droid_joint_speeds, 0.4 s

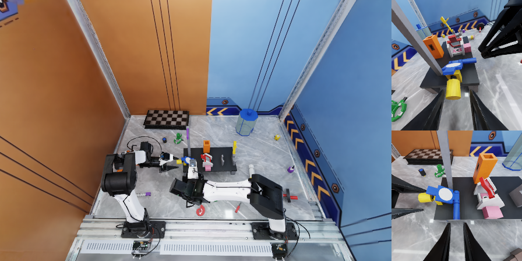R joints 75 114 77 -29 53 61, 245 75 104, 85 2 -53, 3 -100 0, 21. L joints 4 105 51 -29 71 96, 310 172 86, 13 -94 -31, -97 -6 -23, 45. Camera -131 52 897, 64 1 -77, 1 -100 -1

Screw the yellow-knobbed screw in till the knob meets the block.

[0.00, 0.00, 0.00, 0.00, 0.00, 0.00, 0.78, 0.00, 0.38, 0.55, -1.03, -0.02, -0.06, 0.53]
